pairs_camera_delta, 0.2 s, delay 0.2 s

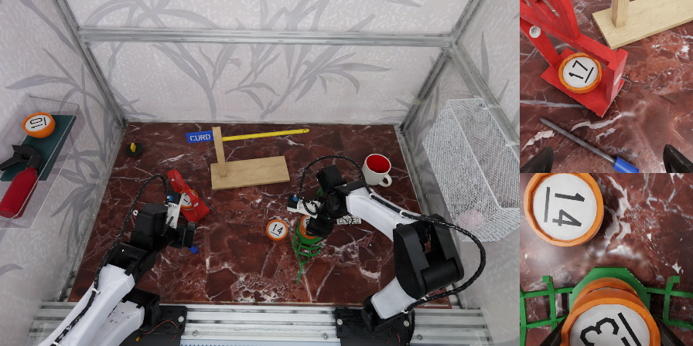R 161 159 966, -31 45 84, 33 -78 54, 68. L -229 143 896, 19 -18 97, 96 23 -15, 87. Camera 945, 1 -57 -82

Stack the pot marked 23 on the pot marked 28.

R: position x=+0 y=+0 z=+0 rotation rx=+0.1 ry=+0.3 rz=+0.0 grip=+16 | L: position x=+6 y=+1 z=+1 rotation rx=+0.5 ry=+1.4 rz=+1.2 grip=+1
